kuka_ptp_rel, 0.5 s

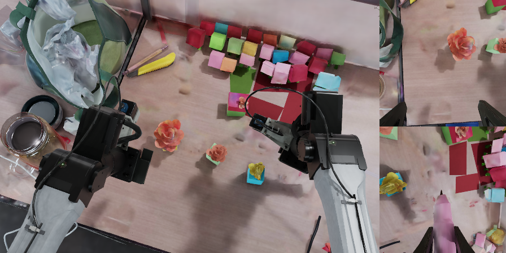R joints 15 105 93 -55 2 -66, 420 -124 170, 38 7 -92, 92 -17 36, 26. L joints -3 70 63 -57 1 0, 284 216 193, 43 -4 -90, -4 -100 2, 92. Camera 101 20 953, 34 10 -93, 29 -96 0

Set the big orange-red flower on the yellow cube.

R: PTP_REL {A1 -3.89, A2 -3.43, A3 -3.91, A4 0.29, A5 -0.33, A6 16.93}
R: GRIP(0.0)
L: PTP_REL {A1 -0.08, A2 0.29, A3 -1.08, A4 1.65, A5 -0.07, A6 -0.31}
L: GRIP(92.2)
